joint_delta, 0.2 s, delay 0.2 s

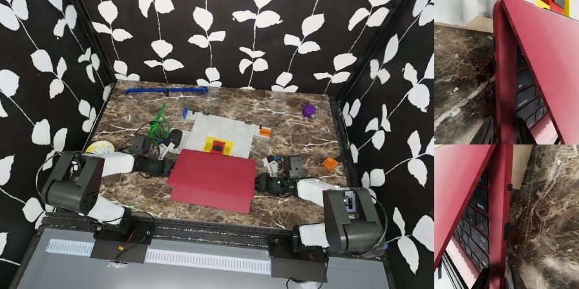R joints 11 77 21 -6 -45 21, 209 -143 39, 18 75 -63, 9 -66 -75, 19. L joints -8 84 27 -9 43 -11, 239 154 39, 20 -72 -67, -19 -70 69, 22. Camera -175 -28 909, 54 4 -84, 9 -100 2

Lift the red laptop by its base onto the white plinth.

R485531605351472495494 L500517611337501499493
